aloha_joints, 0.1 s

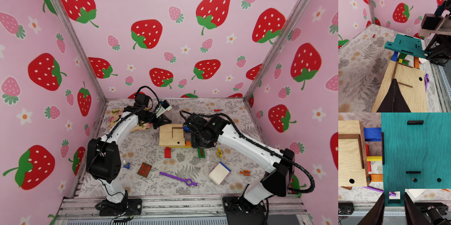R joints 47 93 89 -75 11 47, 246 -87 197, 25 1 -97, -3 -100 -1, 38. L joints -16 102 86 -41 53 38, 367 61 228, 9 -86 -50, -96 -21 20, 0. Camera -107 71 893, 63 -1 -78, -2 -100 0
[-0.281, 1.781, 1.500, -0.719, 0.932, 0.664, 0.00, 0.825, 1.629, 1.555, -1.314, 0.187, 0.825, 0.40]

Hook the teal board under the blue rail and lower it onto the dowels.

[-0.285, 1.779, 1.502, -0.725, 0.929, 0.666, 0.00, 0.824, 1.631, 1.550, -1.318, 0.182, 0.825, 0.00]
